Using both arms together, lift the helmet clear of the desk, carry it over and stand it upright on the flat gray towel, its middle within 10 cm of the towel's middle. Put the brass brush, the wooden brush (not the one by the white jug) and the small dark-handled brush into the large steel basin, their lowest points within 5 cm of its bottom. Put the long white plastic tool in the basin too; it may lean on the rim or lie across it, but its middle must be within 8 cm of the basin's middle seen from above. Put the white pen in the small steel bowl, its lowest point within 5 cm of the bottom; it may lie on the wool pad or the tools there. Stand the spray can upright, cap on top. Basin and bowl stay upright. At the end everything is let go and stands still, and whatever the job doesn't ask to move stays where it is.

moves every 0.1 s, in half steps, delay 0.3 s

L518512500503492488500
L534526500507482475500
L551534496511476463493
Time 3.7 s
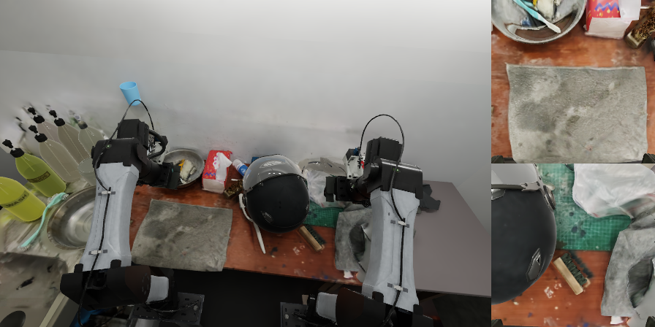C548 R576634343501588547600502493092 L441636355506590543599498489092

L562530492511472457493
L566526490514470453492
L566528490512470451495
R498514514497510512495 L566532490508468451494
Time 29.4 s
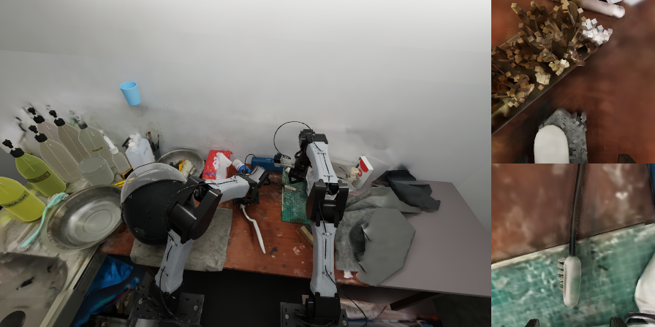C548 R558689402485598511535495593046 L505706385494591542599502510061

L498504498498498498466
L498504498498498498466
L498504498498500500466
L498504498
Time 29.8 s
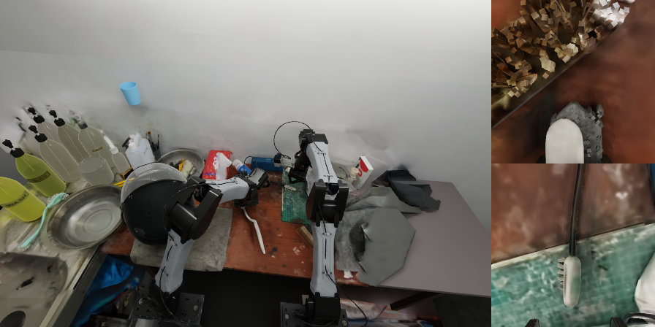C548 R558689402485598511535495593046 L504707384494591541599502511034

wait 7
L494470497
L490438497
L480396499
L475356509507500495490
L471326525515502490490
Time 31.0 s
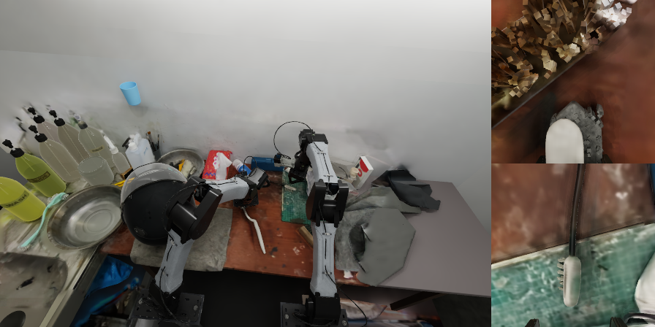C548 R558689402485598511535495593046 L503707382492592538599504511034

L489342537524504487490
L480344532524506489490
L462352517517506494490
L442342513515506496490
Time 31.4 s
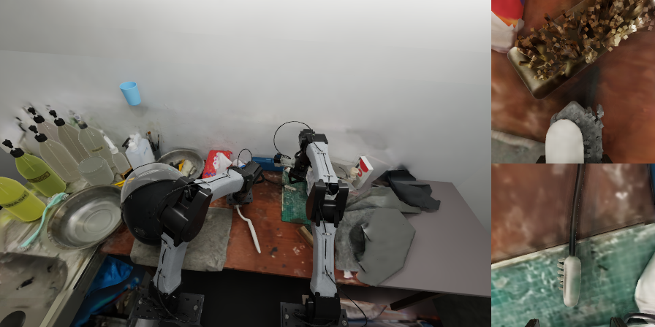C548 R558689402485598511535495593046 L497697379490594532599506514034

L463362524519506492490
L457358521521506493490
L444362511515506494490
L423354506513504496490
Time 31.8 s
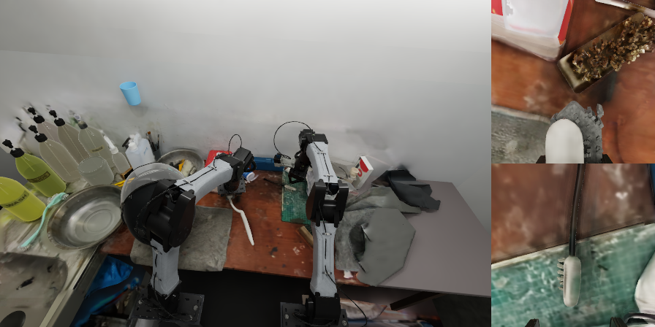C548 R558689402485598511535495593046 L488682380491595531599505515034

L416342512519502494490
L446370509521506495490
L445378505521506495490
L432380497515506496490
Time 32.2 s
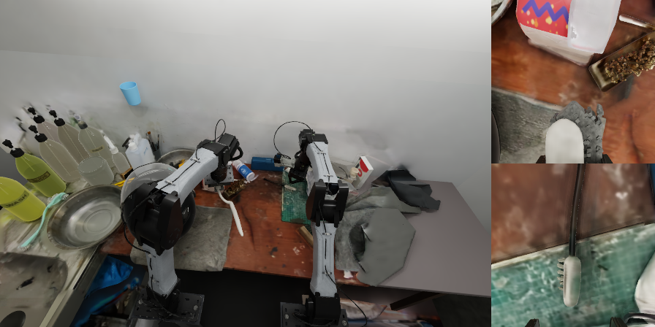C548 R558689402485598511535495593046 L475667380491595529598503519034

L416376497514504498490
L413372499519504496490
L426386495516506498490
L430396493514508498490
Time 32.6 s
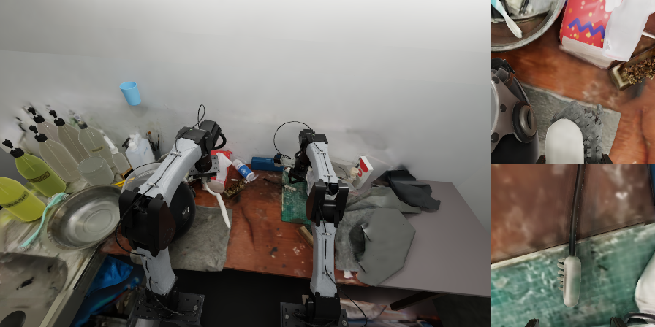C548 R558689402485598511535495593046 L463656380493596528598501522034

L434408496514508500490
L432420496512508500490
L432434497512506501490
L430442497514506502490
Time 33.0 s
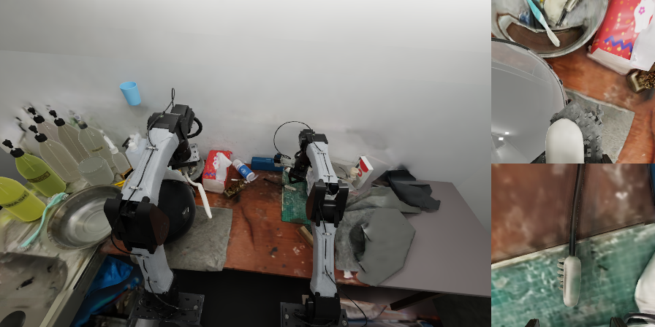C548 R558689402485598511535495593046 L449643379494595530597498525034

L428446497520506504490
L426446493523508507490
L425444491523508509490
L426444481521508509490
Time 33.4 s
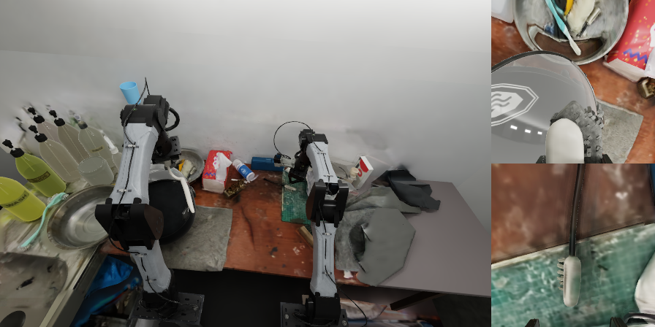C548 R558689402485598511535495593046 L436638378494595532596496529034

L426444477517506510490
L426442479515506510490
L426444481517508512490
L425458487517508512490
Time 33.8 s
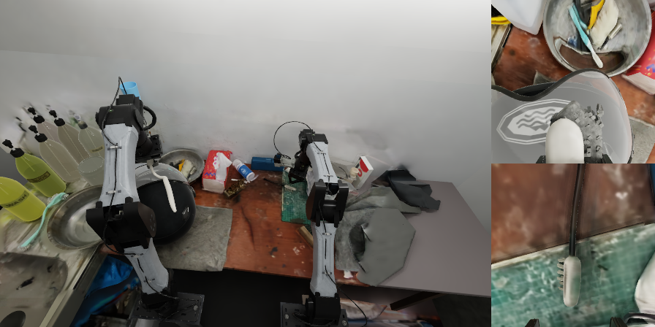C548 R558689402485598511535495593046 L424637378493593535595495531034

L425480491509508511490
L426488493505508511490
L426500495501506508490
L426502497503506508490
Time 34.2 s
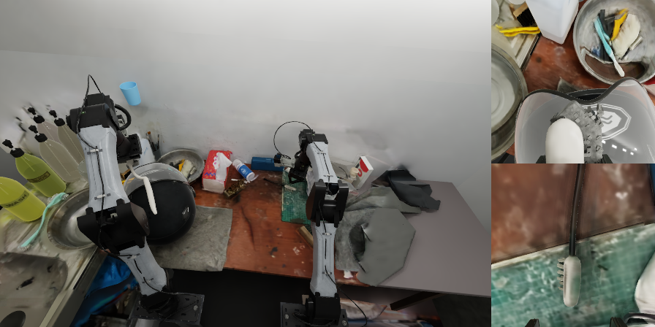C548 R558689402485598511535495593046 L408633374489591540594496535034

L428502495501506506490
L430504497497506506490
L434512498497506506490
L436518498499506506490
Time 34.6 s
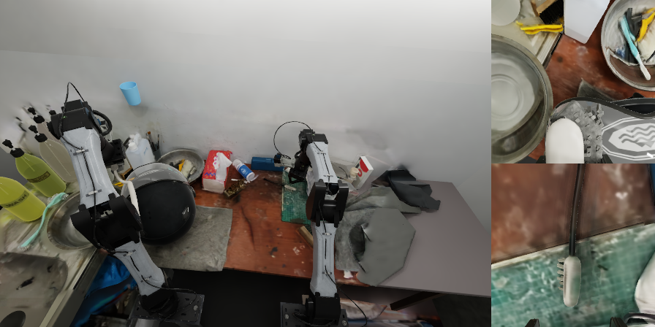C548 R558689402485598511535495593046 L394638373489593536593497537034

L438520498499506506490
L440528496496504501490
L441538501492504499490
L441536501494504499490
